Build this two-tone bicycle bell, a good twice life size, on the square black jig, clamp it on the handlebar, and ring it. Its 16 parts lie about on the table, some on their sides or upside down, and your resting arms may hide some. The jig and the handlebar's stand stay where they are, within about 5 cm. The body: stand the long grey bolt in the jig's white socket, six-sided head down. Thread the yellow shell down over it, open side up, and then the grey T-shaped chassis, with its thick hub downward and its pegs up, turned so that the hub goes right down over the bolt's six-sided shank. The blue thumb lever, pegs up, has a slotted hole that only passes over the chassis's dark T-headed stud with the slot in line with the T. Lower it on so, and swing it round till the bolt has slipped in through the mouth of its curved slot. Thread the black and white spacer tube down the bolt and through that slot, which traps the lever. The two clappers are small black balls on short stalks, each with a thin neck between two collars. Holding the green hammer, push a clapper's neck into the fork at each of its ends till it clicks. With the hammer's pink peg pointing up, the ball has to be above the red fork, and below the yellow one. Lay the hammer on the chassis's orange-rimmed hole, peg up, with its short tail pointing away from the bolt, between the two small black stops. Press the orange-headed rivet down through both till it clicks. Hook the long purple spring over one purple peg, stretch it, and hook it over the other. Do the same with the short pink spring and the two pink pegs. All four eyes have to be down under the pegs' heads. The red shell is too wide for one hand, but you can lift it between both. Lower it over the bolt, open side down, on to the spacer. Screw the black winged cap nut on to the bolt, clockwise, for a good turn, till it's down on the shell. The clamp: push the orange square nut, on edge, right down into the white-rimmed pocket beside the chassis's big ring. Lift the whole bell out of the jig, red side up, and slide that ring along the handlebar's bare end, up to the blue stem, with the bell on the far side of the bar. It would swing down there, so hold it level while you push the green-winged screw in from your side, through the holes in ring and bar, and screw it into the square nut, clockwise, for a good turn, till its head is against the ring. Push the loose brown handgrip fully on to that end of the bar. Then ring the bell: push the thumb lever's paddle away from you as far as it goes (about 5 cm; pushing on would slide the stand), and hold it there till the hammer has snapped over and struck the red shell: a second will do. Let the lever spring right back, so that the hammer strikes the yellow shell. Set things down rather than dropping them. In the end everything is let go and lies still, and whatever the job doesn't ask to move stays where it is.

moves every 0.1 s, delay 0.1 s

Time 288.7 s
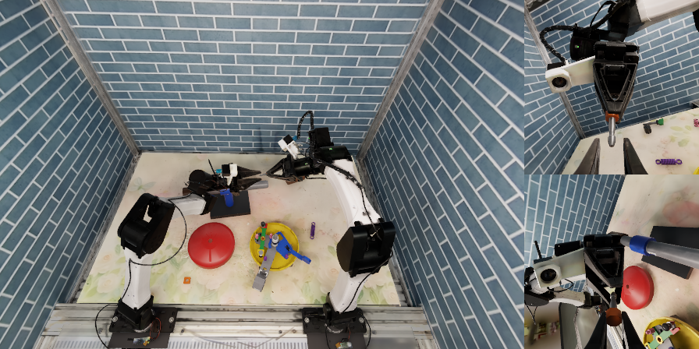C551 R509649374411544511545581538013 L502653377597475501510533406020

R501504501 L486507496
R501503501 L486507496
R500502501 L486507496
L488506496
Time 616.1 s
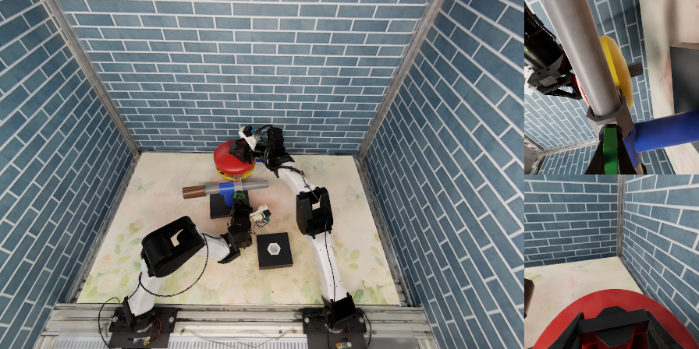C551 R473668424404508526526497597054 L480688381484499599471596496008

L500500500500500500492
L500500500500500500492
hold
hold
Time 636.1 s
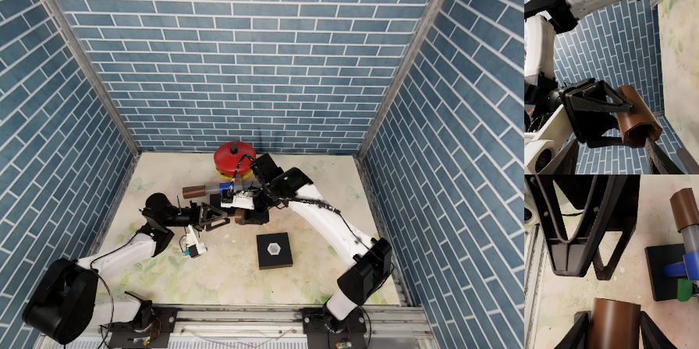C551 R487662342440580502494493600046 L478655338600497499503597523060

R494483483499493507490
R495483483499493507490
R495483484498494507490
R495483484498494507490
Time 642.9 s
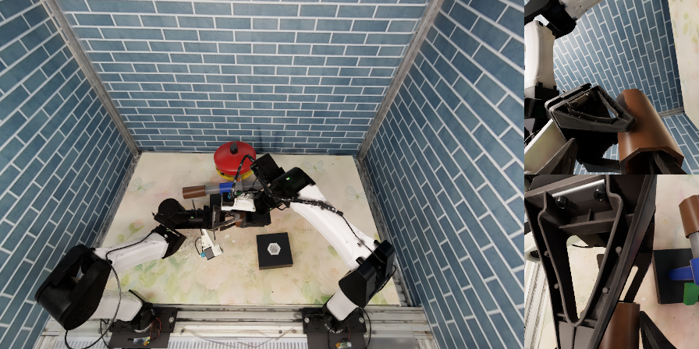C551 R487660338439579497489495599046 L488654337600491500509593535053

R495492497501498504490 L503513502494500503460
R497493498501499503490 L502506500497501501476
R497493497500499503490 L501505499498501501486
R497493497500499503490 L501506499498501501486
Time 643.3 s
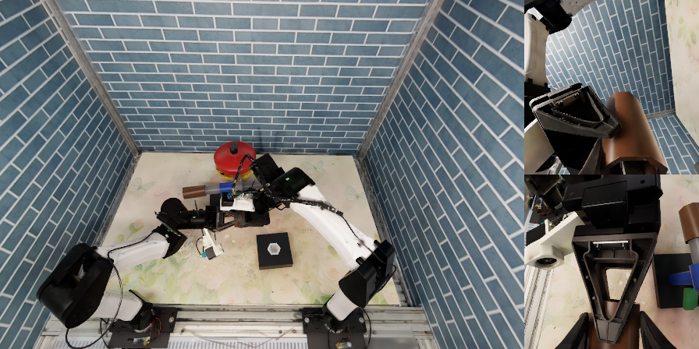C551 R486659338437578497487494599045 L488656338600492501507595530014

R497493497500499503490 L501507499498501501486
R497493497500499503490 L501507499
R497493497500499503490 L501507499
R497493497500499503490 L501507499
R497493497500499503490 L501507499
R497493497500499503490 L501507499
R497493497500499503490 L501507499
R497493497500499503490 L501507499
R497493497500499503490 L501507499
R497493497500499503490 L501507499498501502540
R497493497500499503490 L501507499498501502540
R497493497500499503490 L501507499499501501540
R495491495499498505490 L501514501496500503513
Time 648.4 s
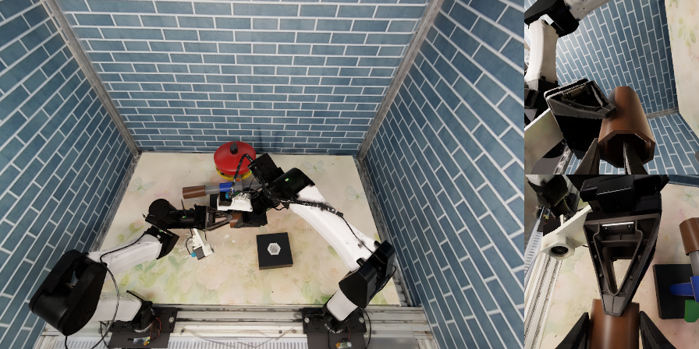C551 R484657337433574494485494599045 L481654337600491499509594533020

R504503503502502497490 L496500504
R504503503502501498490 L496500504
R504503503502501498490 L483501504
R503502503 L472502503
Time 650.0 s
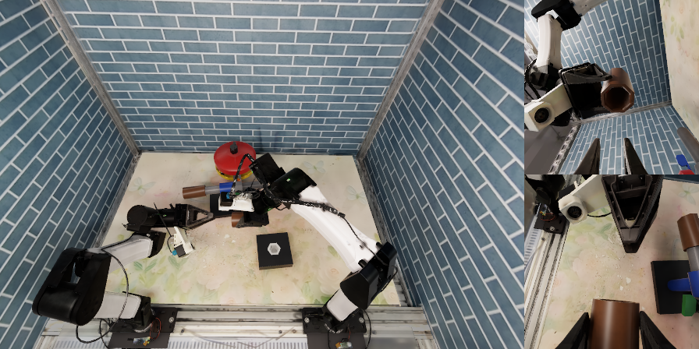C551 R485657337435576496486493599045 L466656339600491501508595532020

L494500493
L495500494
L495500495
L496501496
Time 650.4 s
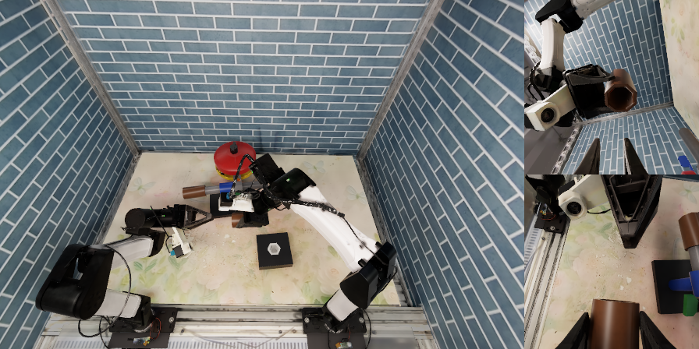C551 R485657337435576496486493599045 L465656339600490500509594533020

L496501496
L497501497
L498500498
L499499498
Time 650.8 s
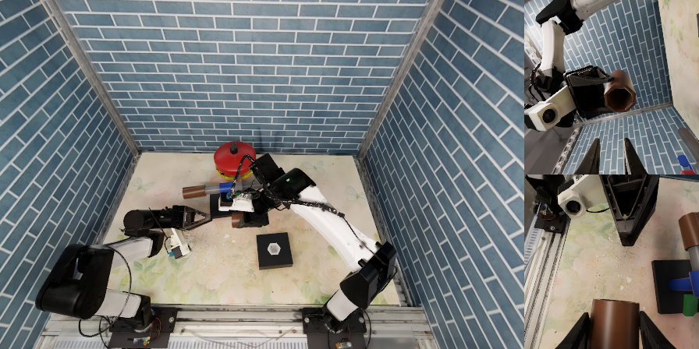C551 R485657337435576496486493599045 L465656338600491500509594533020

hold
hold
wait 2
R506480511503500502490
R512460522507499503490
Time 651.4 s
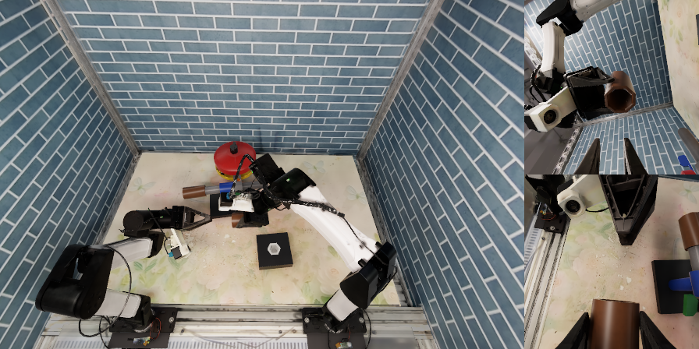C551 R485657337435576496486493599045 L464656338600491499509594533020

R517442531511498505490
R521435530513496506490
R523454523511494504490
R523474520509493503490
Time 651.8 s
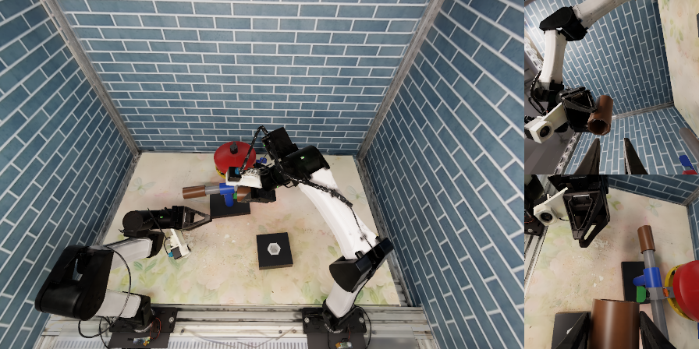C551 R490639352430571510489476597045 L464656337600491499509594534020

R522489520507493501490
R514494511504493501490
R512498514504493502490
R513503515503493502490
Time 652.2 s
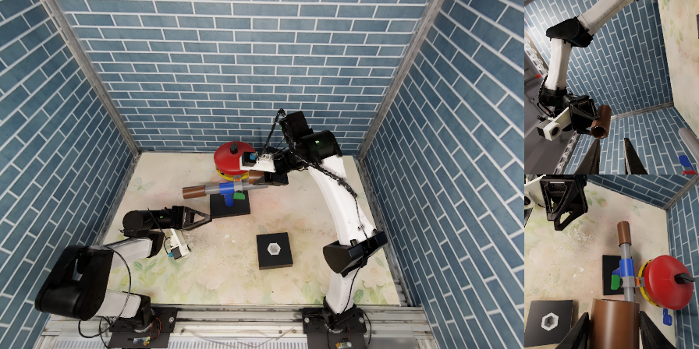C551 R498636362430570515487467594045 L464656337600491499509594534020

R516506523503493502490
R511504517503494502490
R510511515502494502490
R509515512501494502490
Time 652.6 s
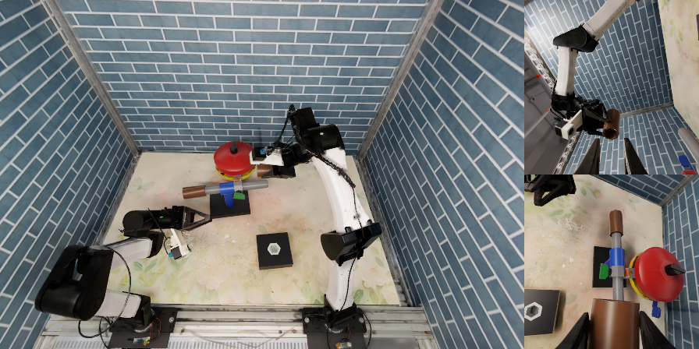C551 R504640371430570516485465592045 L464656338600491499509594534020

R509520517501494502490
R506515515501495503490
R506521517501496503490
R505524516501495503490
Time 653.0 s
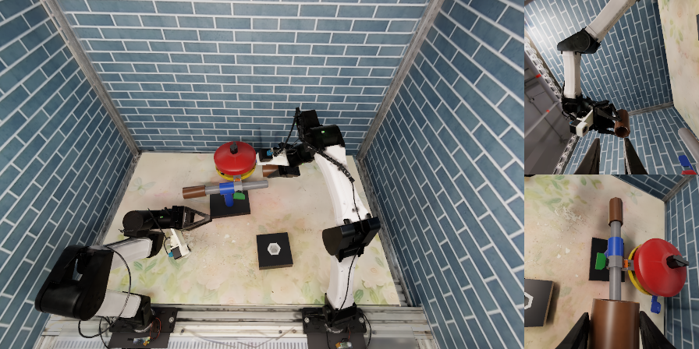C551 R508646377430570514482464592045 L464656338600491499509594534020

R506528519501495503490
R503518515502496504490
R503522514503496504490
R501527512503496504490
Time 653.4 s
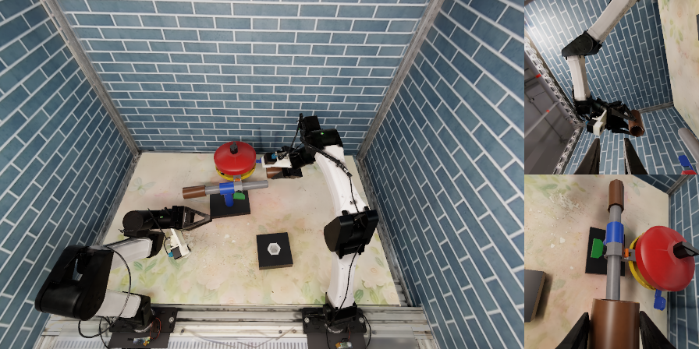C551 R512656382430571512480464591045 L464656338600491499509594533020

R502531514504496505490
R501517511505497505490
R501515512506497505490
R500518513507497505490
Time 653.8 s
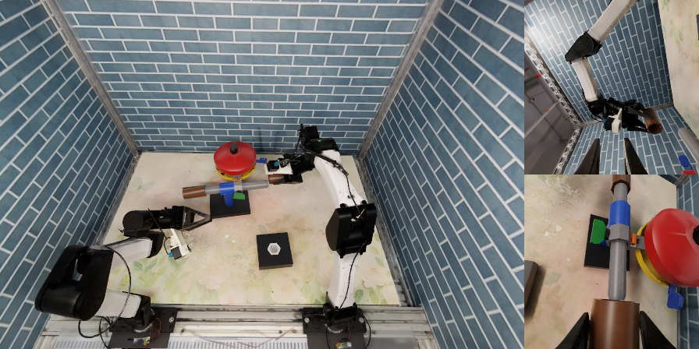C551 R514669386430570511479464591045 L464656338600491499509594533020

R501526512505497505490
R500521510504497504490
R499516511505497505490
R498514510504497505490
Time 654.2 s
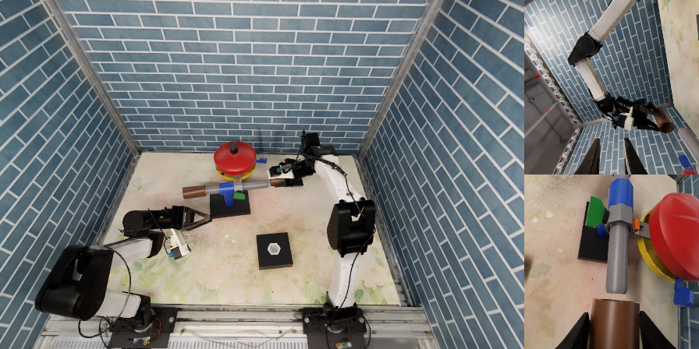C551 R516678390429569514478460589045 L464656338600491499509594533020

R498516507502498504490
R498515506501498504490
R498512504501498504490
R497509502500498504490
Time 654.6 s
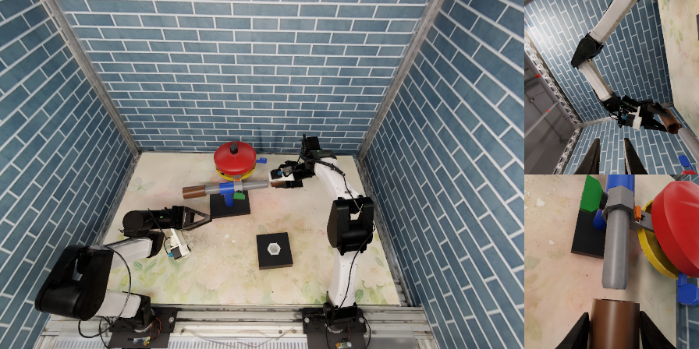C551 R517683392428568515478457587045 L464656338600491499509594534020

R498507501500498504490
R497506501499498504490
R497507500499498503490
R497508500498498503490
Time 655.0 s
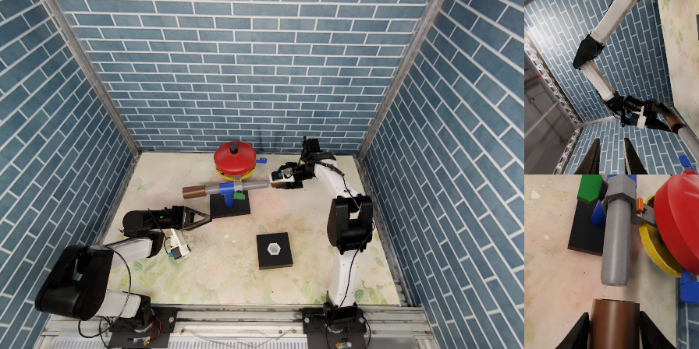C551 R518686394428567516477455586045 L464656338600491499509594534020

R497505498498499503490
R497503497498499503490
R497500497498499503490
R496498497498499503490
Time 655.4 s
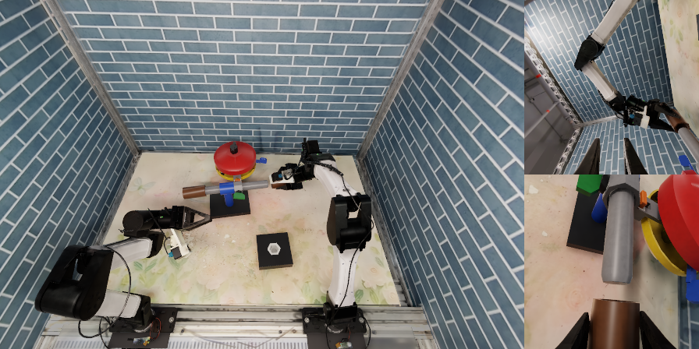C551 R518688395428567516477455586045 L464656338600491499509594534020

R496498497498499503490
R496498496498499503490
R497498497498499503490
R498499497
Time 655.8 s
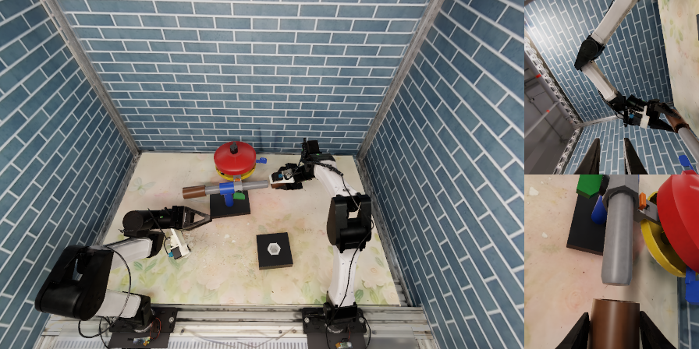C551 R517688394427566516477454586045 L464656338600491499509594534020

R498500498
R499501498
hold
hold
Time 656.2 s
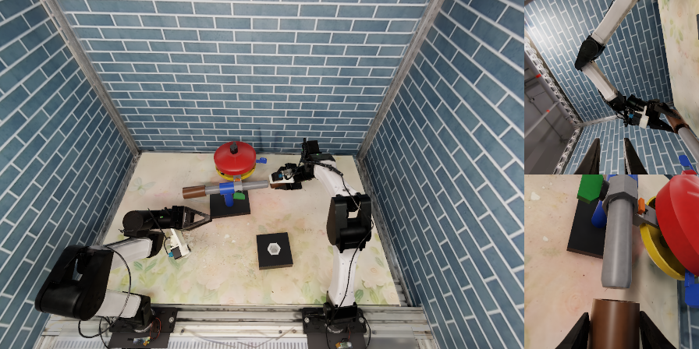C551 R517688394426565515478454586045 L464656338600491500509594534020

hold
R497499498500501498490
R493498496500501497490
R494498497500502496490
R493498497501502496490
R492497497501501496490
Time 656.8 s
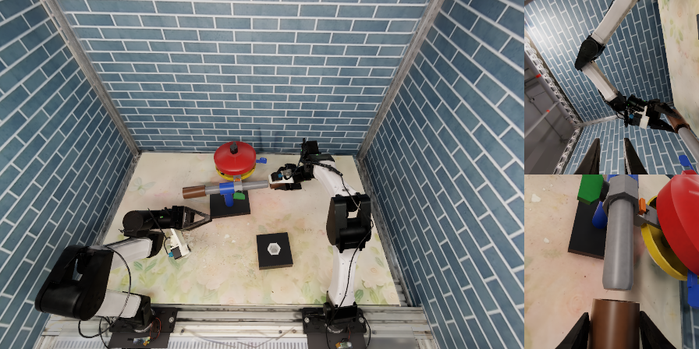C551 R516688394426565514478456587045 L464656338600491500509594534020

R492496498502501497490
R492494500503501497490
R492494501503502497490
R492494501503502497490
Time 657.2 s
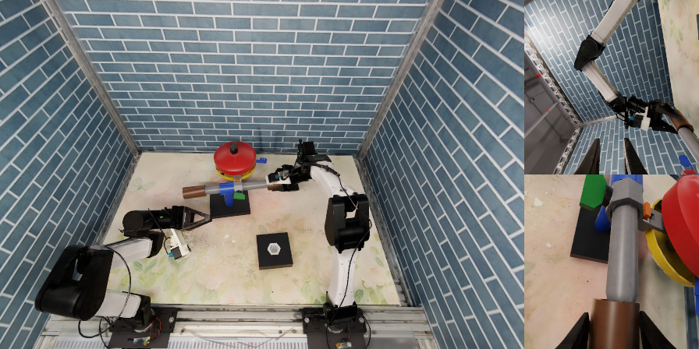C551 R514689393426566513478458588045 L464656338600491500509594534020

R492493500504501498490
R492493500504500498490
R493493500505500498490
R492493500505500498490
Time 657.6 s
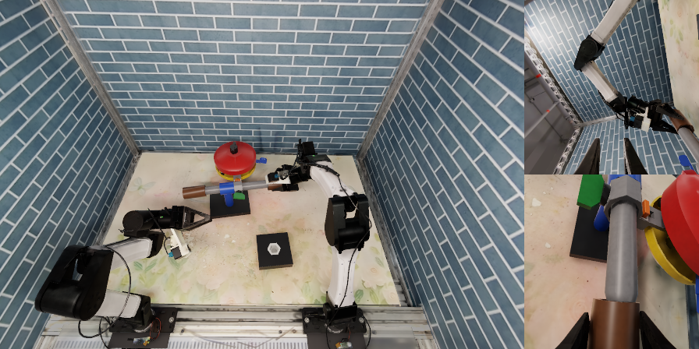C551 R514689393427566513479459589045 L464656338600491500509594534020

R492493500505500498490
R492493500504500498490
R493493500504499498490
R493493500504499499490
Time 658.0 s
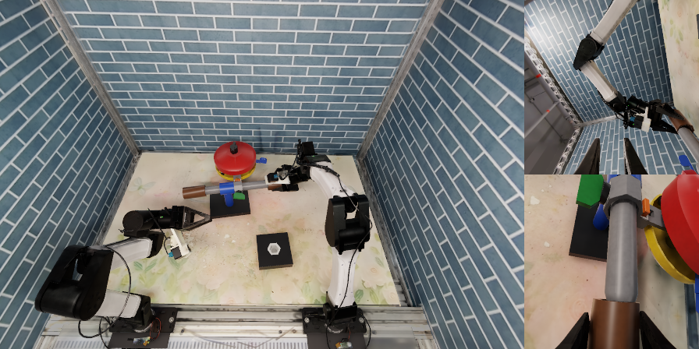C551 R514689393428567515479458588045 L464656338600491500509594534020

R493493500503499500490
R493494500503499500490
R493494500503499500490
R493494500503499500490
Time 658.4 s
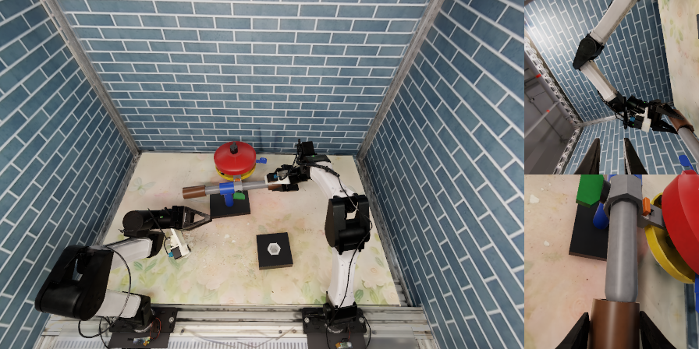C551 R514689393428568515479458588045 L464656338600491500509594534020

R497493500503499500490
R500492501503498500490
R502492501503498500490
R505491501503498501490
R507490501503499501490
R510489501
R511488501
R509489501
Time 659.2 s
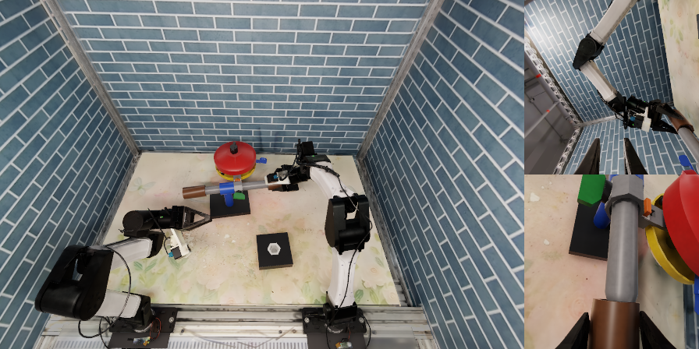C551 R514689393428568515478457587045 L464656338600491500509594534020

R507490501
R507490501
R507490501
R507490501
R507490501
R507490501
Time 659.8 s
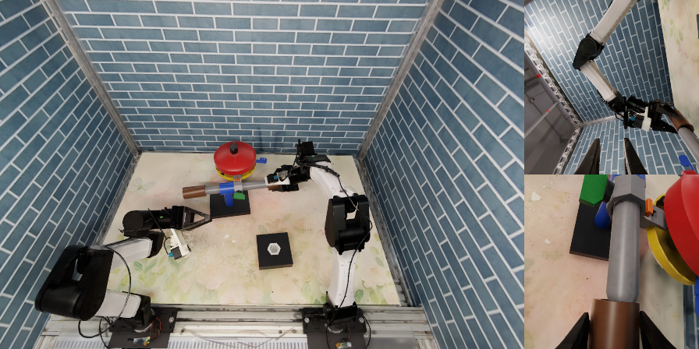C551 R514689393428568515477457587045 L464656338600491500509594534020

R506490501
R503490501
R500490501
R499491501
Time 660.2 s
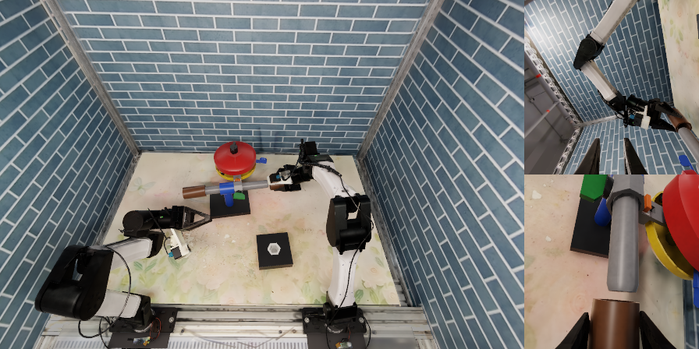C551 R516689393428568515478457587045 L464656338600491500509594534020

R499494500
R500497500
hold
R500502500
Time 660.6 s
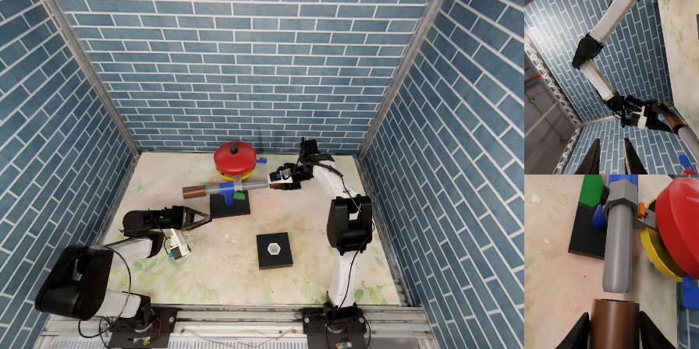C551 R516686393427567516478455586045 L464656338600491500509594534020

R500502500
R500502500
R500502500
R500502500
R500502500
R500502500
R500502500
R501502500
R501502500
R500502500
R500502500
R500502500
R498504501
R494505501499500499490
R492505500
R492505501
R491505501
R489505501
R489505501
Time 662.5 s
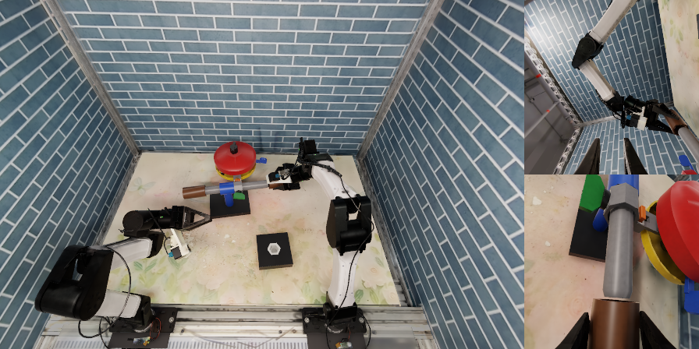C551 R514686392427567515477455587045 L464656338600491500509594534020

R491505502
R491505501
R492505501
R492504501
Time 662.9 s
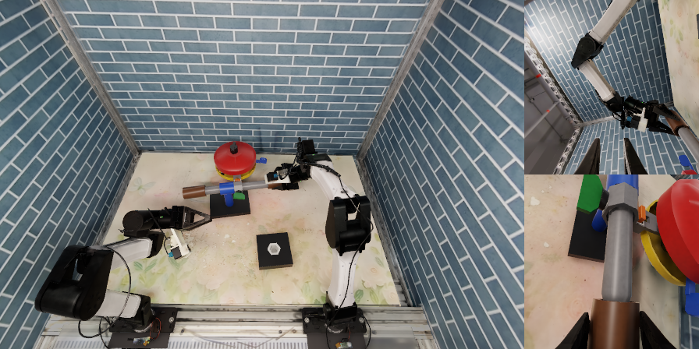C551 R514686393428568516478456587045 L464656338600491500509594534020

R493504501
R493504501
R493504501
R494503500
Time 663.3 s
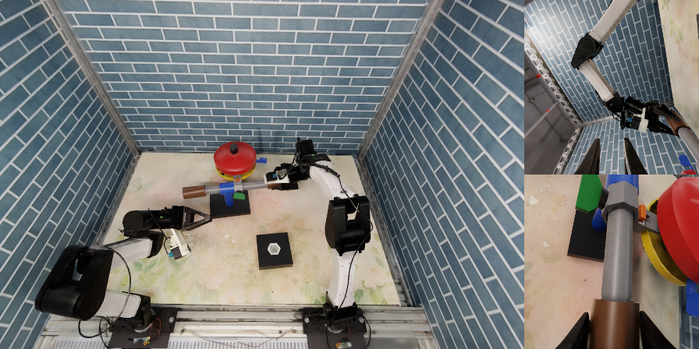C551 R513687393429568516478456587045 L464656338600491500509594534020

R496502501
R499502501
hold
hold
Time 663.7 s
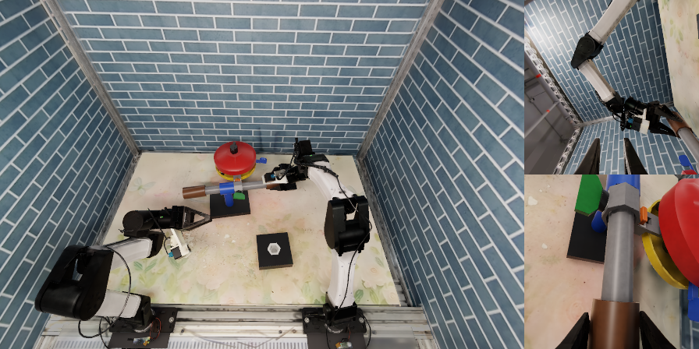C551 R512687393429568516477456587045 L464656338600491500509594534020

R489501499
R481501497
R475500496
R482500498
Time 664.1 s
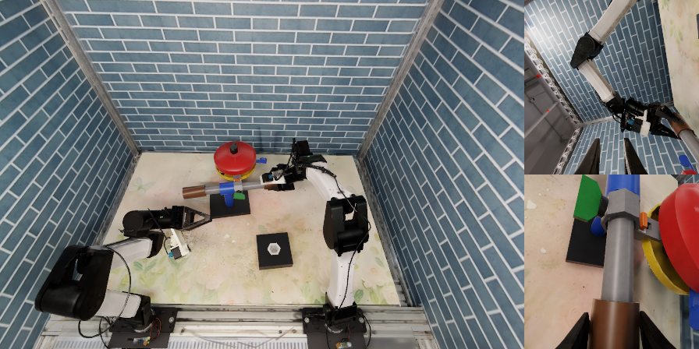C551 R508687392428568516477456587045 L464656338600491500509594534020

R487500498
R489500498
R488500498
R488500498
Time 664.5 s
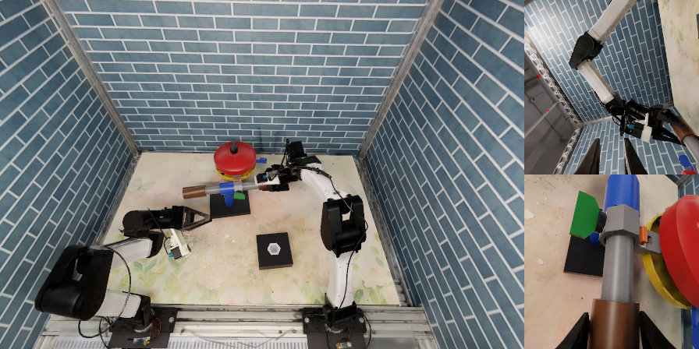C551 R504687392428567515478456587045 L464656338600491500509594534020

R489500499
R490500499
R490500499
R491500499
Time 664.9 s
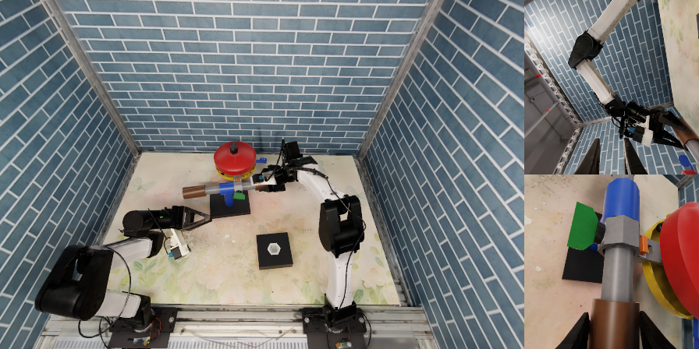C551 R501687391428567515478456587045 L464656338600491500509594534020

R494500499
R497500500
R497500500
R497500500
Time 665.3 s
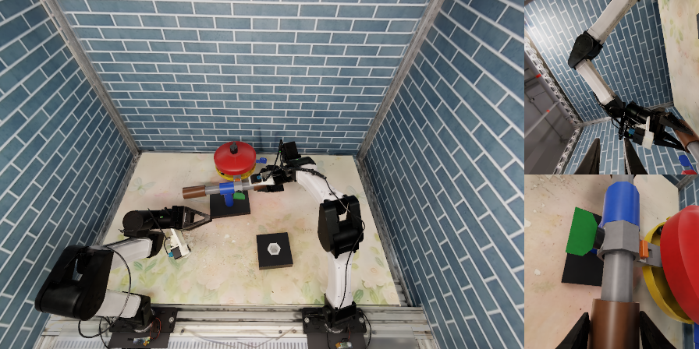C551 R499687391428567516478456587045 L464656338600491500509594534020

R497500500
R498500500
R498500500
R498500500
R495500500
R493500499
R491500499
R489500499
R486499498
R485499498
R484500498
R490500499
R497500500
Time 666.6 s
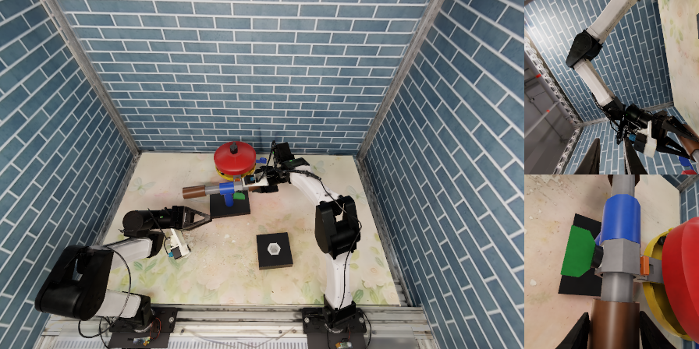C551 R494687390428568516477455587045 L464656338600491500509594534020

R494499499
R491499499
R490500499
R490499499
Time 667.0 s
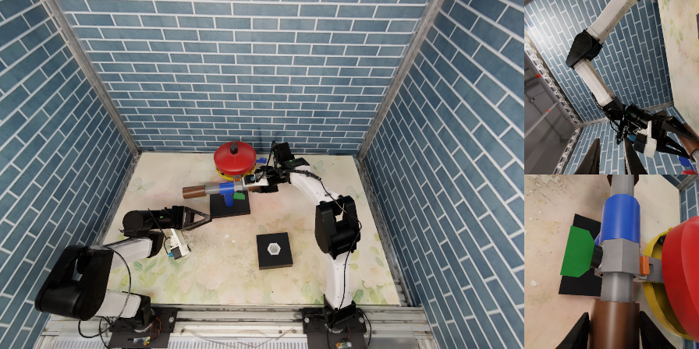C551 R494687390429568516478456587045 L464656338600491500509594534020

R490499499
R490500499
R490499499
R490499499
R490499499
R490499499
R490499499
R493500499
R496500500
R499500500
R500501500
R500501500500500500519
R500501499500500500519
R500501500500500500517
R505502500
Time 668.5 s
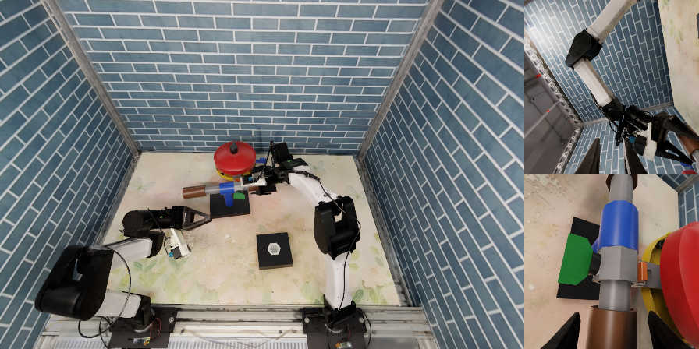C551 R492687390428567516477455586062 L464656338600491500509594534020

R512504502498502498500
R513504502497502498500
R512504501498502498500
R509504500
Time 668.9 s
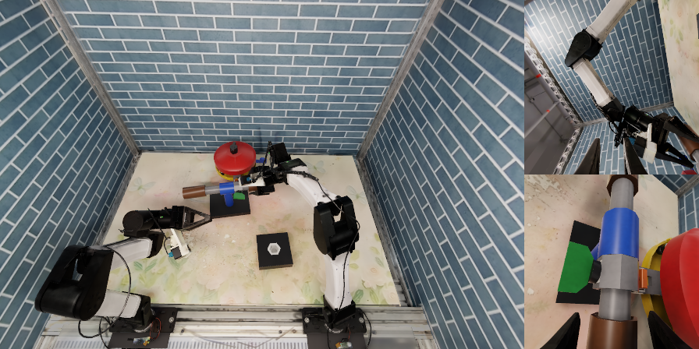C551 R491687389428567516477455586062 L464656338600491500509594534020

R507503500
R504502499
R502502498
R501502499
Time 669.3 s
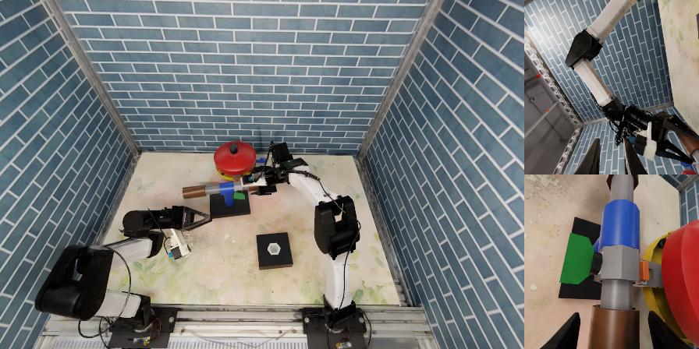C551 R493687390428568516478456587062 L464656338600491500509594534020

hold
hold
R509491498 L492501508494494499500
R517481496 L485503516489488499500
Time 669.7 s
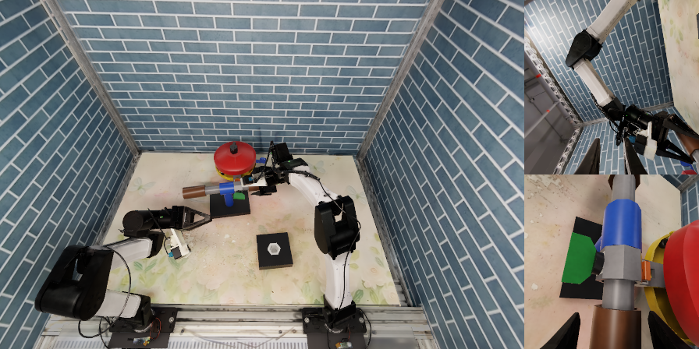C551 R493688389428568515477456587062 L464656338600491500509594534020

R523470495 L479504523483483498500
R525459494 L478506525481481497500
R519447503505502504487 L478509527479480496500
R514442511508504506487 L477512528478480496500
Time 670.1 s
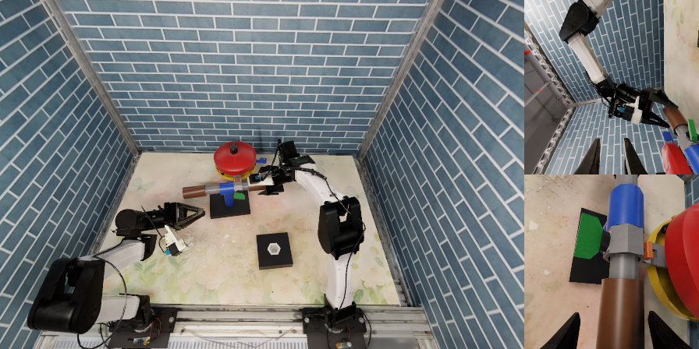C551 R500685389431570515478460589059 L458655344598490518506597523020

R507453523510508509472 L477511529478480496500
R502466530510511510479 L476511529478480496500
R498482537511514511470 L476512528477481496500
R497493543512516512480 L476511528477481496500
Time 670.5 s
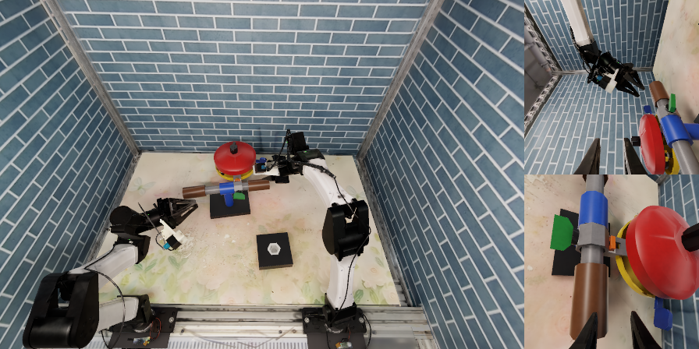C551 R504675397429564528489451586019 L449658353590492542507600503020

R499506543512516511481 L478510526479482497500
R500510545514516511491 L480506524482483497500
R500510543514515510500 L482504521485486497500
R499504534512511507500 L480504522484485497500
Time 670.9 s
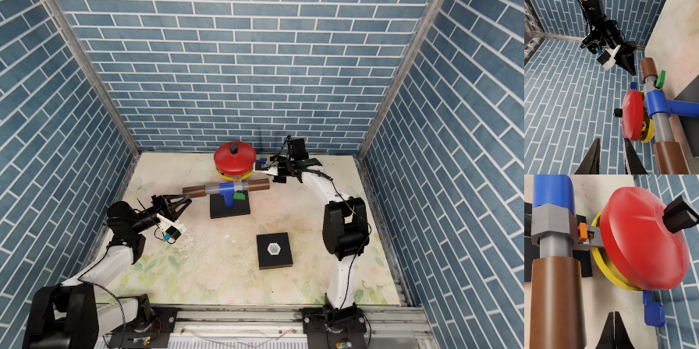C551 R504681404429558540503446584000 L443660359582499557510599488020

R499497526509507505500 L478503524482483496500
R499493518506505504500 L476502526482482496500
R499493513504504503500 L475502526481481496500
R500496510503503502500 L482503518486486496500
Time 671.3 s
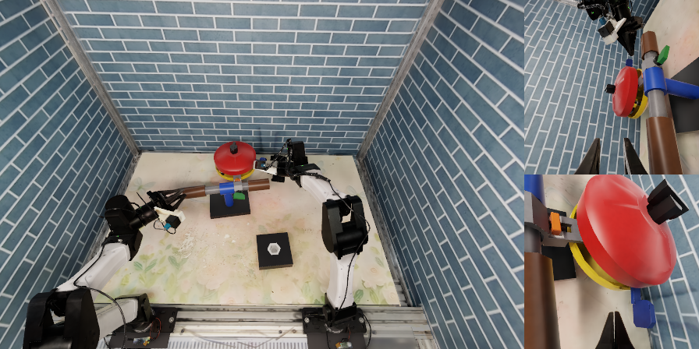C551 R504682409429552547510441580000 L436662367570507571515595475020

R500498509502503501500 L484503516486487496500
R500499507 L485503515487488496500
R500501505 L485499516488489496500
R499499503 L490497513492492497500
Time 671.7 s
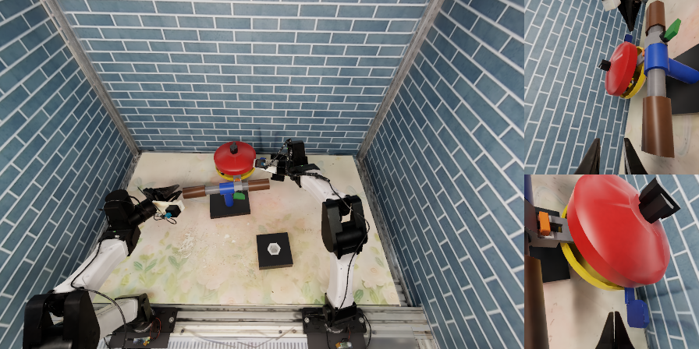C551 R504682411430551550512440579000 L430664372559517579522591464020

R499498502 L491500511493493497500
R499497501 L493501510493494497500
R499497501 L493499510494495497500
R499497500 L494496511495495498500
